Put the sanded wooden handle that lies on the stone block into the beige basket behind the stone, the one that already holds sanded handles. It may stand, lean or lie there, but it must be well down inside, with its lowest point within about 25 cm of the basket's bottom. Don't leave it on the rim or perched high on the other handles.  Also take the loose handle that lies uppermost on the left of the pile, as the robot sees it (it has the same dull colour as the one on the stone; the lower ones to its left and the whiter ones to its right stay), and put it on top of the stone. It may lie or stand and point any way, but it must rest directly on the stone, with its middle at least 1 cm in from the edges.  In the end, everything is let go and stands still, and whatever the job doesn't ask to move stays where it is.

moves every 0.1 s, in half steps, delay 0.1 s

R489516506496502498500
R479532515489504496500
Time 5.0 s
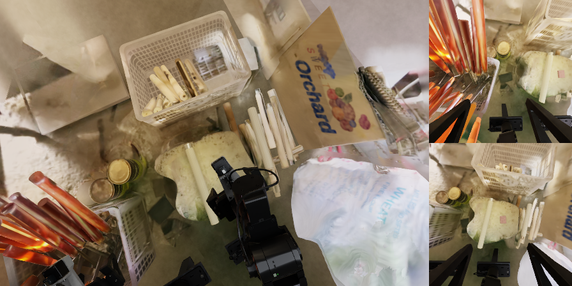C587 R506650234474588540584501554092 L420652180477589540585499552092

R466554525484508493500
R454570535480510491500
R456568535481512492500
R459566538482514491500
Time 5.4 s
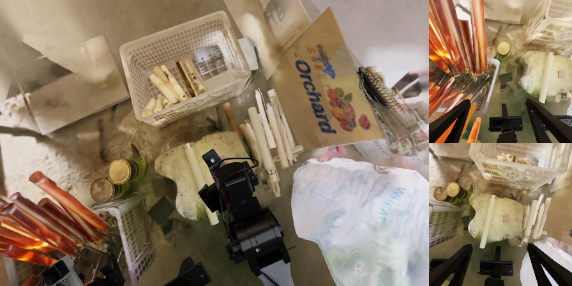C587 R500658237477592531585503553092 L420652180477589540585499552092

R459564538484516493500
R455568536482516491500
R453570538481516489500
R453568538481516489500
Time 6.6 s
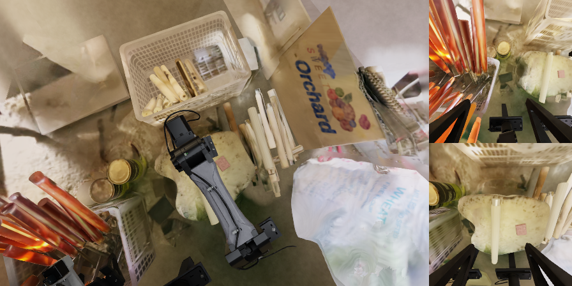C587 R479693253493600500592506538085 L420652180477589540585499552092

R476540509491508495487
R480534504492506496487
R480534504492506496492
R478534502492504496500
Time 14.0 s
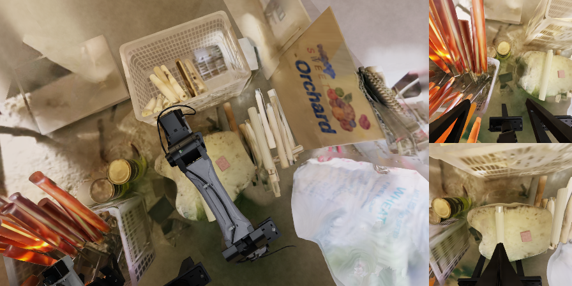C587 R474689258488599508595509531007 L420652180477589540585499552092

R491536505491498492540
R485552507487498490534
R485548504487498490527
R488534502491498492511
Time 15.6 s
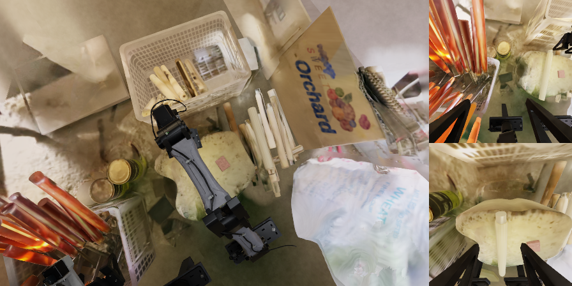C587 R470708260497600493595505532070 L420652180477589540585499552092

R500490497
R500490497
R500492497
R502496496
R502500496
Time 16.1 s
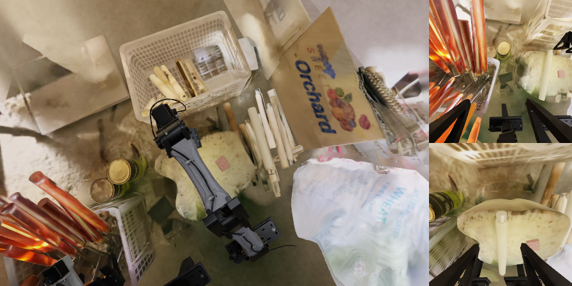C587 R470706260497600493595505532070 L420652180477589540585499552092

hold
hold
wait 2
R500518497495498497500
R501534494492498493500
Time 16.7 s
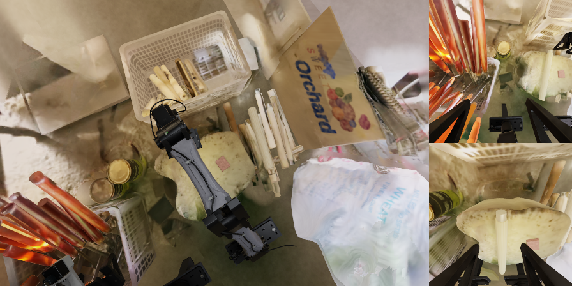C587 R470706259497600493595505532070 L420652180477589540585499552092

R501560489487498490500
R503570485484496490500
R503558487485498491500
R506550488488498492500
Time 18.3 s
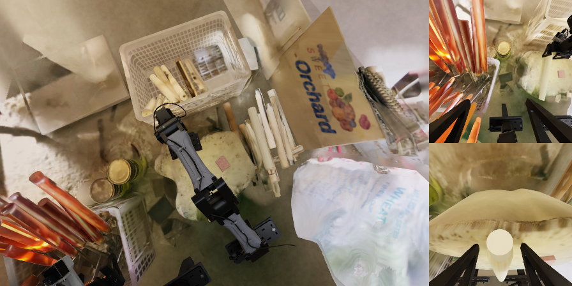C587 R471727255509597477595500532070 L420652180477589540585499552092

R502502499497498500460
R502504499497498500460
R502504499498498501460
R502504496497498500466
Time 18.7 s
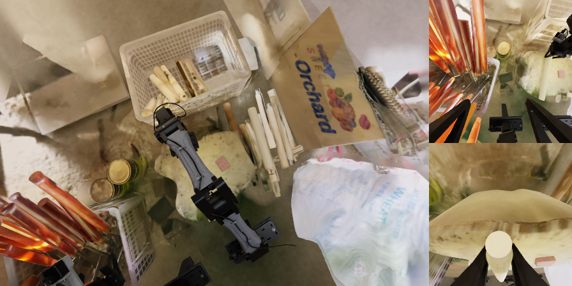C587 R471727255509597477595499532034 L420652180477589540585499552092

R502504496497498500466
R502504496497498500466
R502504496
R502504496
R502504496
R502504496
R502502496
R502502496
R502502496
R502502496
R502502496
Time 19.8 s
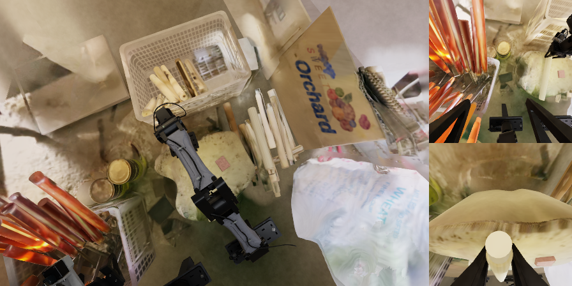C587 R471727255509597477594499533034 L420652180477589540585499552092

R502502496
R502502496
R502502496
R502502496
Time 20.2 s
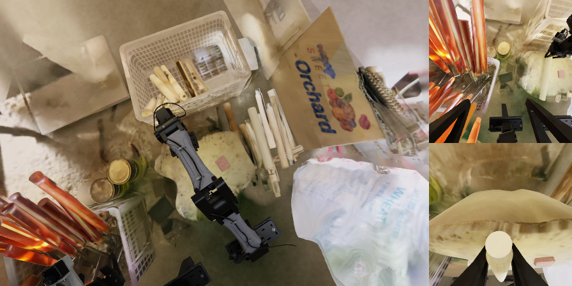C587 R471727255509597477594500534034 L420652180477589540585499552092

R503482500504502502490
R504460502509504505490
R507418505517504512490
R506376511527504517490
R503332526540506524490
R495344535540506524490
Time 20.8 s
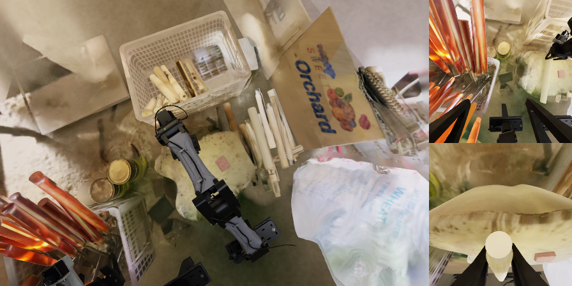C587 R472723252508597476594501534034 L420652180477589540585499552092

R499332537544506526490
R509334539546506525490
R518324542550508527490
R519350539543506522490
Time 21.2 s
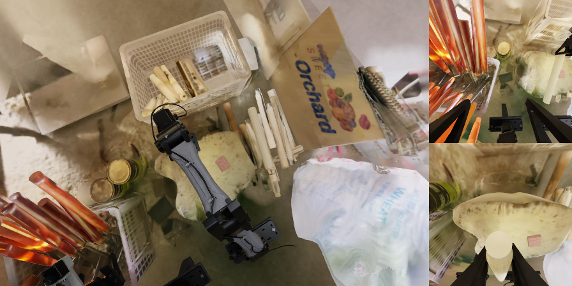C587 R471708255499599489594505534034 L420652180477589540585499552092

R525340544550506521490
R529336549556506522490
R524360545551506518490
R531344555562506519490
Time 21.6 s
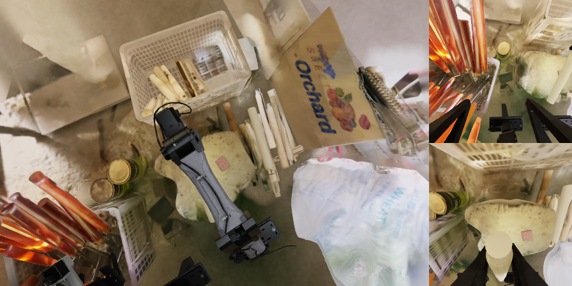C587 R474691257490600502594508533034 L420652180477589540585499552092

R537338565569506519490
R532362562562506517490
R538356567567506516490
R541352570572506516490
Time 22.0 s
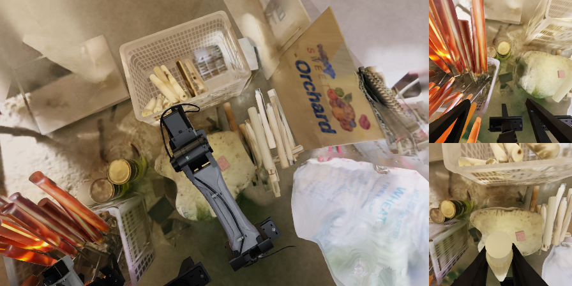C587 R477680260485598515593509535034 L420652180477589540585499552092

R535370562563508514490
R538352567571508515490
R529368559563508514490
R536352564569508516490
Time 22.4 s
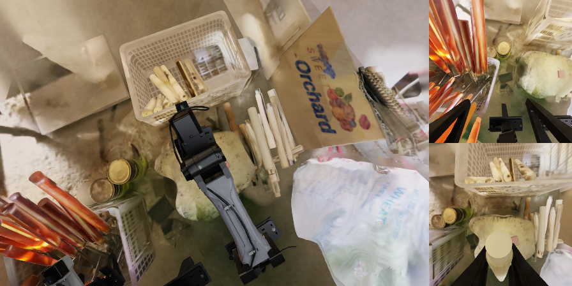C587 R481671265481593530593507537034 L420652180477589540585499552092

R530366556561510515490
R537346562571510517490
R531360555564510515490
R538340559572510516490
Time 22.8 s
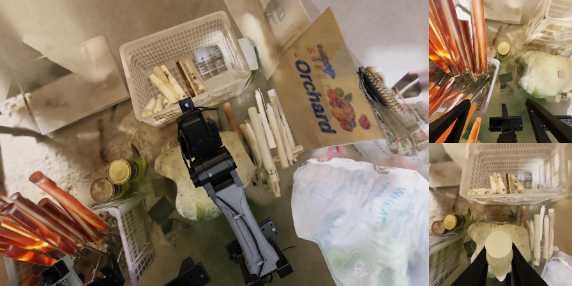C587 R484664268478588541593506538034 L420652180477589540585499552092

R531352552567510516490
R528364544560510513490
R535346549567510516490
R532354546563510514490
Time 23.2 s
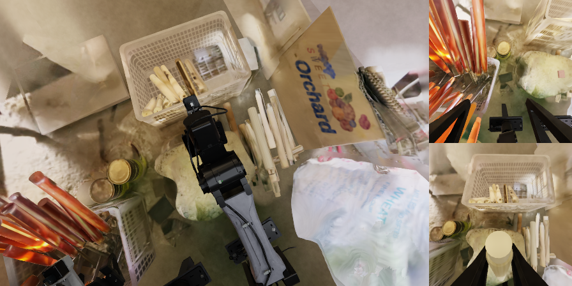C587 R486659271476583550592504538034 L420652180477589540585499552092

R531360542558512515490
R536336545568512517490
R531346539565510517490
R529352536559510516490
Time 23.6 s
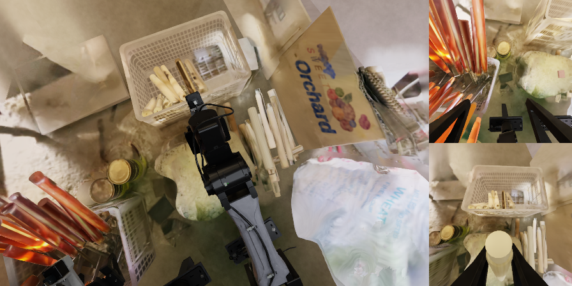C587 R488655275475578557592502539034 L420652180477589540585499552092

R535328541569510519490
R530336537565510517490
R529342533562510517490
R523354522557510516490
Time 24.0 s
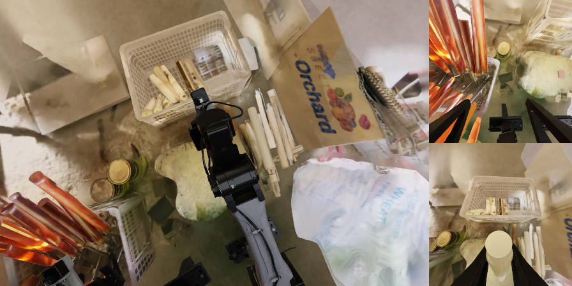C587 R490651278474573563593500538034 L420652180477589540585499552092

R532330530566510518490
R531336529563510518490
R530338525562510517490
R523348515557508516490
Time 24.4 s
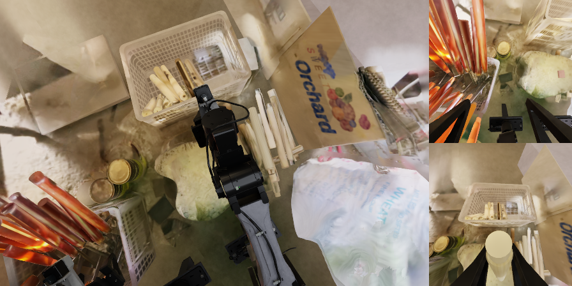C587 R492647281474568568593499537034 L420652180477589540585499552092

R519356511554506516490
R530328525566508518490
R530330525565508520490
R526338523561508518490
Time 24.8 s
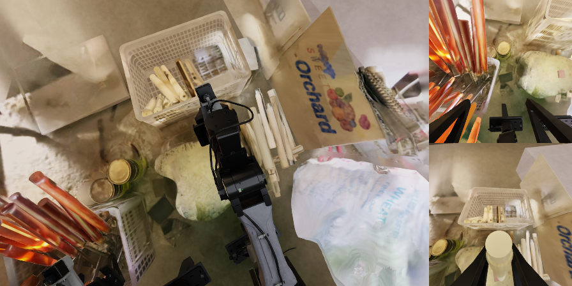C587 R493644282474564572593498536034 L420652180477589540585499552092

R528326529568506520490
R522344524561504518490
R521354519557504516490
R525342541563506518490
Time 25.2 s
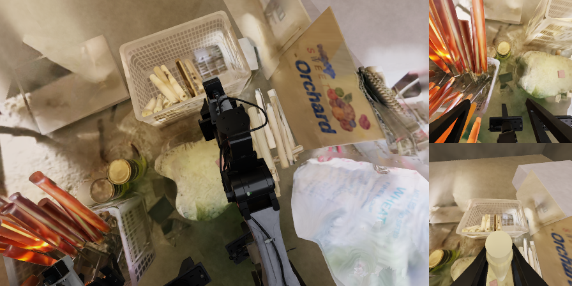C587 R496637286473555579594497534034 L420652180477589540585499552092

R519350533561504518490
R518356529557506516490
R523348551563506518490
R517358543559506516490
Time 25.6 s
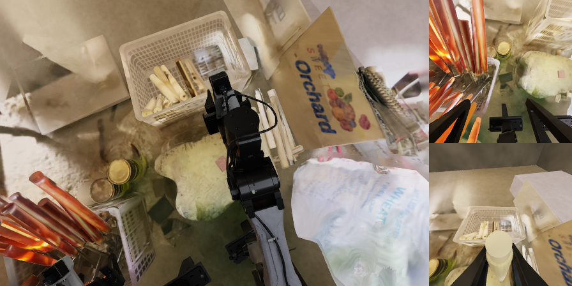C587 R498632289472547584594497533034 L420652180477589540585499552092

R520362566562508519490
R518368583562510519490
R517370597564512522490
R516368574559510522490
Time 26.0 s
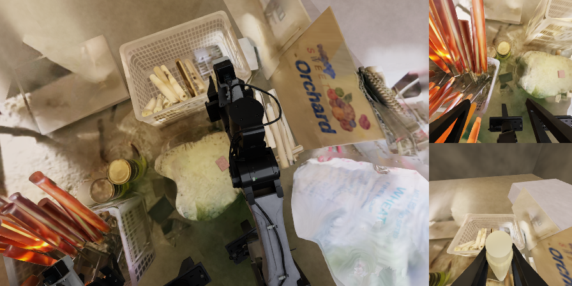C587 R499631299473539588595497531034 L420652180477589540585499552092

R516360539555508520490
R516348510552506517490
R514340501552506517490
R513346500549506517490
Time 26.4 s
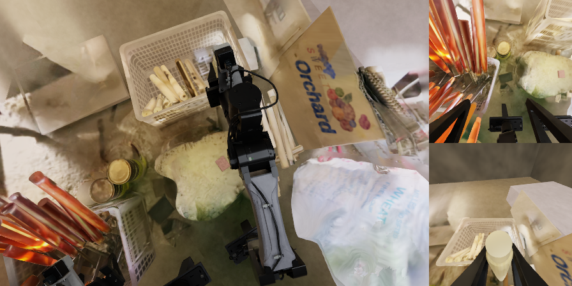C587 R500633306474535590596497529034 L420652180477589540585499552092

R514354499547506516490
R514368501545506515490
R514398530541508516490
R511428555538510515490
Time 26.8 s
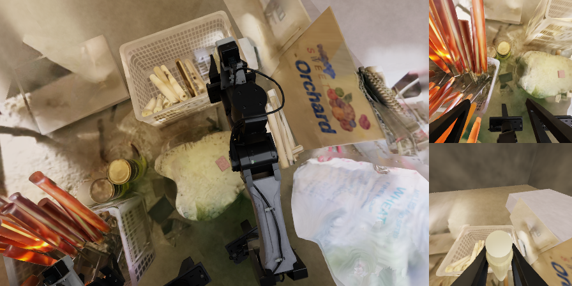C587 R500624307474526593596498528034 L420652180477589540585499552092

R509450581535512515490
R505480576527510511490
R503524580516510510490
R507542579512512508490
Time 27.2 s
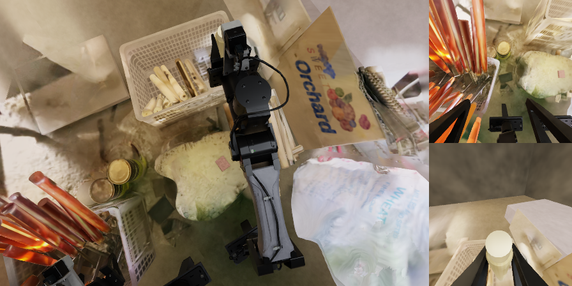C587 R501617315474512596597501526034 L420652180477589540585499552092

R509542585515514509490
R510526566516512507490
R508532555515512506490
R509536546512512506490
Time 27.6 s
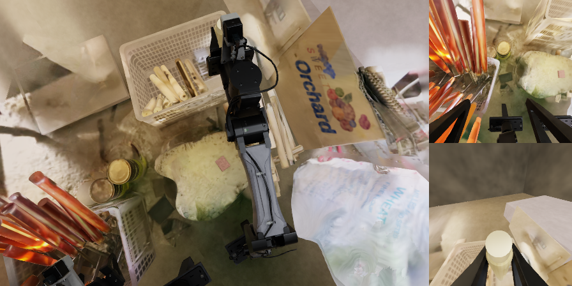C587 R501627324477513596597503523034 L420652180477589540585499552092

R508552548512512506490
R507560543508510504490
R506588546500510503490
R505598545498510501490
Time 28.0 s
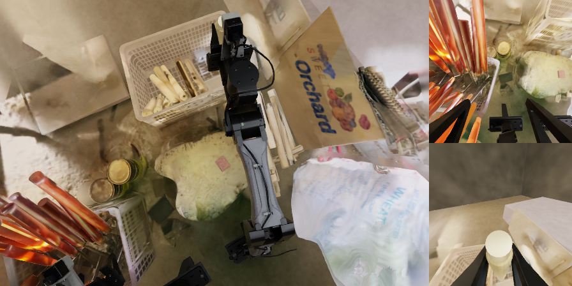C587 R501631328479509597598505521034 L420652180477589540585499552092

R507602543498512501490
R507582538501510502490
R506582539498510501490
R506584542498510501490
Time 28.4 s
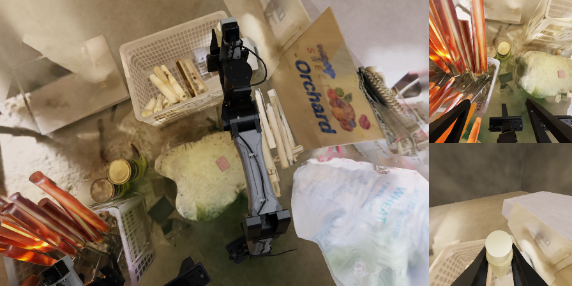C587 R501644332481514597598506518034 L420652180477589540585499552092

R506590542498512501490
R505602547494512502490
R503606549494512502490
R504596546494510502490
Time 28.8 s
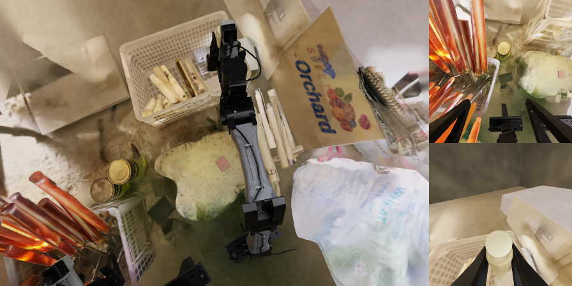C587 R501656337483519597599507515034 L420652180477589540585499552092

R503582549497510503490
R503568549498512504490
R504560546500512503490
R506568542496512501490
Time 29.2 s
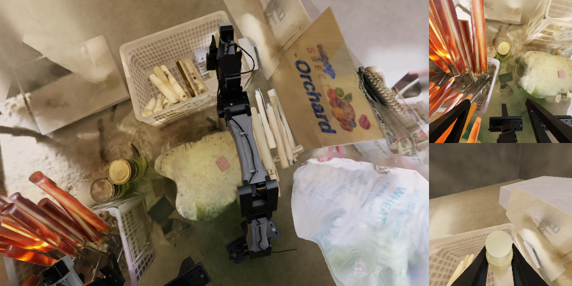C587 R501670343486525596599509513034 L420652180477589540585499552092

R503578536493510501490
R502578532490510500490
R503574526490508500490
R505566522492508499490
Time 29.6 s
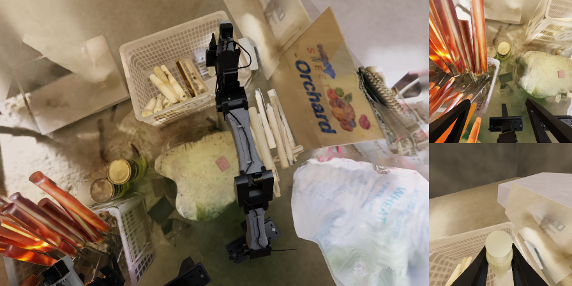C587 R501676347487527596599510510034 L420652180477589540585499552092

R503550516494506499490
R504546515496508498490
R504544515496508498490
R504546515496508498490
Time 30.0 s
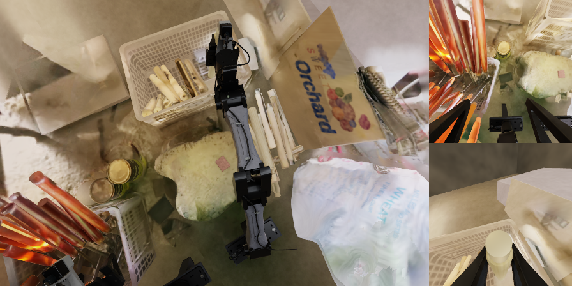C587 R501681349488530595599511509034 L420652180477589540585499552092

R504552515494506499490
R503556513493506498490
R501554514493506498490
R504548512496506498490
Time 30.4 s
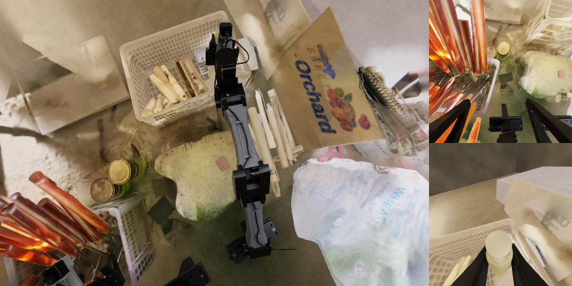C587 R501682350489531595599511508034 L420652180477589540585499552092

R503542510496506498490
R503538507497506497490
R503536507497506497490
R503536507497506497490
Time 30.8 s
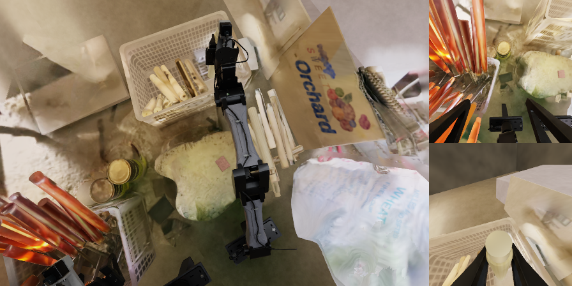C587 R501684351489532594599512508034 L420652180477589540585499552092

R503536507499506498490
R502532506
R500520503
R498504501
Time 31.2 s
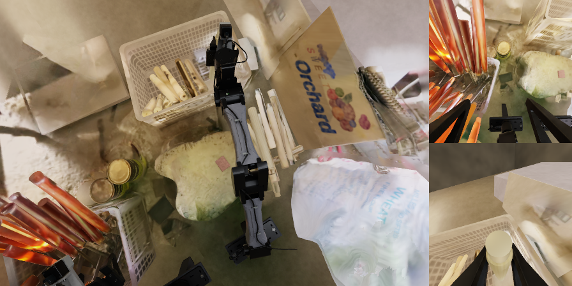C587 R502689351491534594599511505034 L420652180477589540585499552092

R497492500
R498492501
R497496500
hold
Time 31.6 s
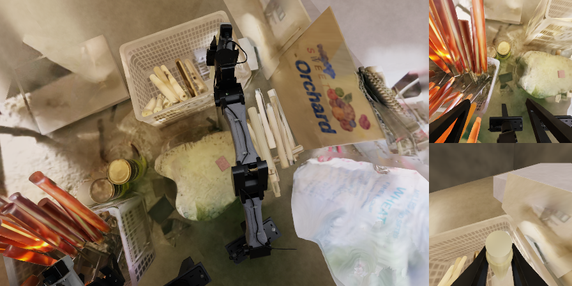C587 R502688352492533594599511504034 L420652180477589540585499552092

hold
hold
R500496500
R500492500
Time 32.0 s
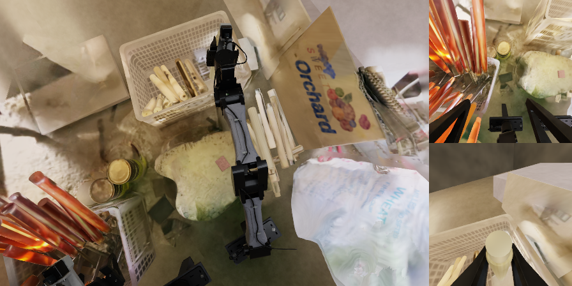C587 R502689352492533594599511504034 L420652180477589540585499552092

R500492500
R499508506498496504490
R500524513498494507490
R501542520496490511490
R500556526496486514490
R502554522494488512490
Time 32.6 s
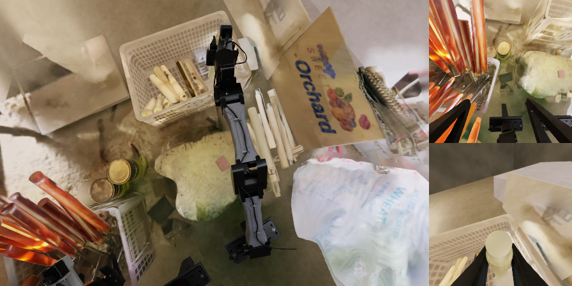C587 R502691353491532594599513505034 L420652180477589540585499552092

R504550517494488512490
R500536516496488511490
R496526514499488511490
R495520509498488510490
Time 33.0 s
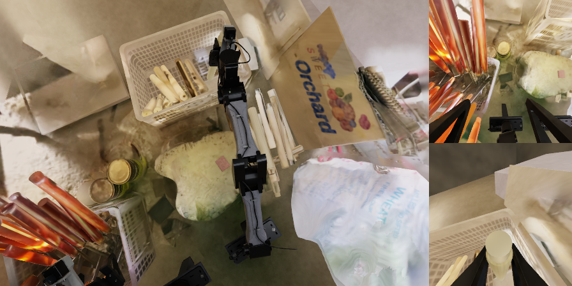C587 R503699356487534593598518508034 L420652180477589540585499552092

R495526507495490507490
R497526505497492505490
R498526504495492504490
R498532501495494504490
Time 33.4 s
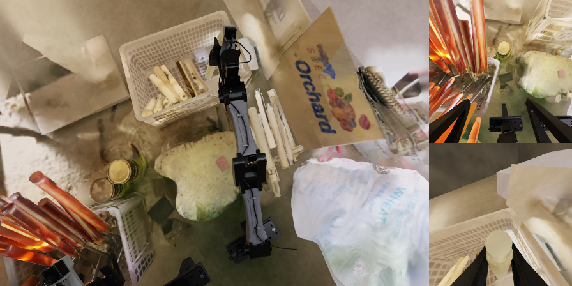C587 R503700357484533593597521510034 L420652180477589540585499552092

R500534503495494504490
R501534502497494503490
R501528502497494503490
R501522502498494501490
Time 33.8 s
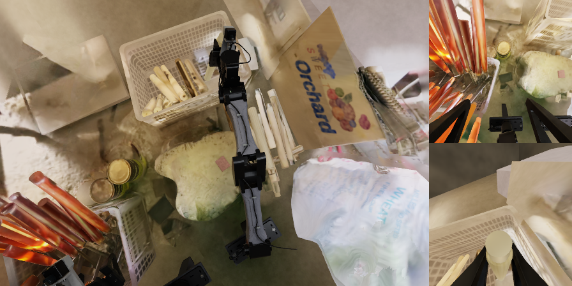C587 R502703357483534593597521510034 L420652180477589540585499552092

R501522502498494501520
R501522502497494503520
R501522502497494503519
R502530499494496502500
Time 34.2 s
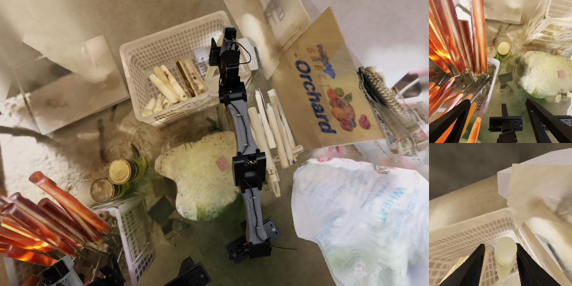C587 R502701357483532593597522511052 L420652180477589540585499552092

R502530499493496501500
R499530498494496499500
R496526498494498499500
R496516498
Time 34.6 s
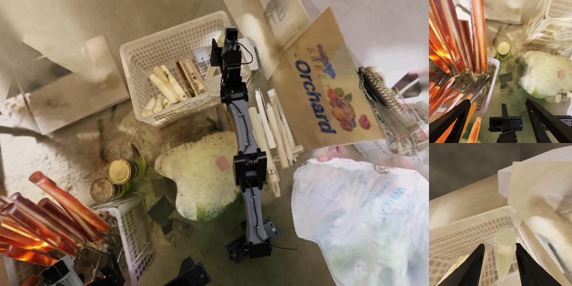C587 R503704357481533593597523512052 L420652180477589540585499552092

R496504498
R496496498
R497498497
hold
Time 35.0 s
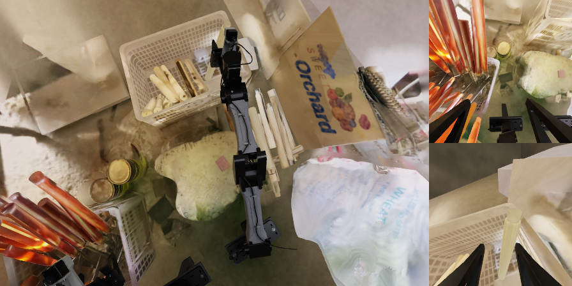C587 R503705357481533592597523512052 L420652180477589540585499552092

hold
hold
hold
hold
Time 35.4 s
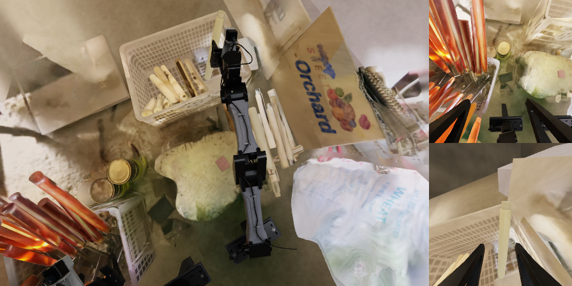C587 R503706357481534592597523512052 L420652180477589540585499552092

R502496499
R502496499
R503496500
R502474499503500500500
R502452499506500501500
R499410496514500501500
R501368494520500502500
R509328482523500502500
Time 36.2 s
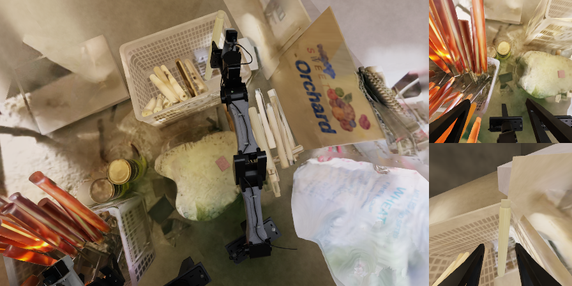C587 R503706357481535592597523512052 L420652180477589540585499552092

R509336485523500502500
R513330474520498502500
R531356449507498499500
R548386420492496496500
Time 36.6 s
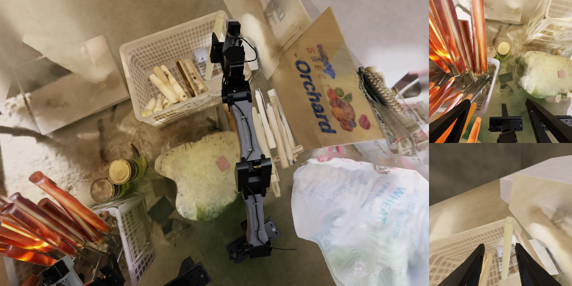C587 R504686354480529594596523513052 L420652180477589540585499552092

R561410410482494494500
R563420413484494493500
R556440416481492492500
R531472439484492493500
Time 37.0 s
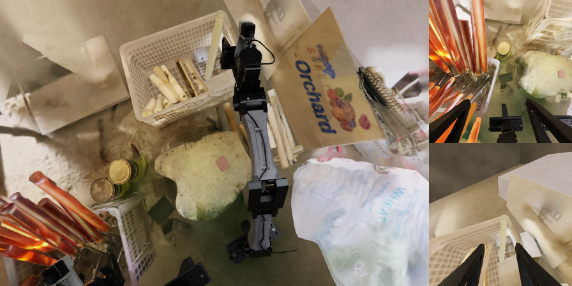C587 R513674341481537591597523511052 L420652180477589540585499552092

R525490439480490491500
R527498429477490490500
R540498413471490490500
R536478433482492491500
